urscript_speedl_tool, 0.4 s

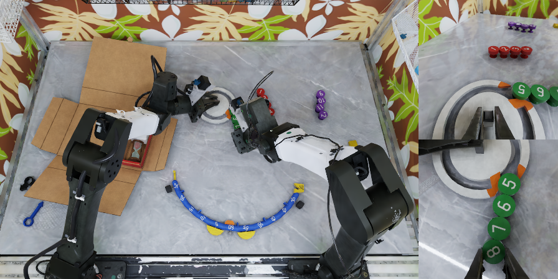R 100 828 388, -24 86 45, 89 1 45, 24. L 20 817 502, 88 34 34, 36 0 -93, 11. Camera 854, 0 91 41, 100 0 0

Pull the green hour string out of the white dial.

speedl(in_tool([-0.022, -0.006, -0.012, 0.00, 0.00, 0.00]), a=5) # right
rq_move(255) # right
speedl(in_tool([0.000, 0.000, 0.000, 0.00, 0.00, 0.00]), a=5) # left
rq_move(255) # left
